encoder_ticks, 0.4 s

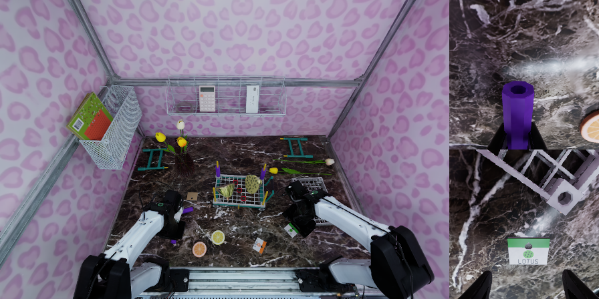R joints 23 79 44 -54 0 76, 188 -223 52, 0 0 -100, -80 -59 0, 67. L joints -11 68 34 -57 0 -3, 154 274 41, -2 1 -100, -14 -99 0, 19. Camera -81 59 886, 63 1 -77, 0 -100 -1
2307,2942,2546,1432,2044,2916,67,1924,2819,2440,1401,2043,2018,19

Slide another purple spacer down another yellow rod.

2307,2942,2546,1432,2044,2916,68,1924,2802,2468,1366,2044,2018,0
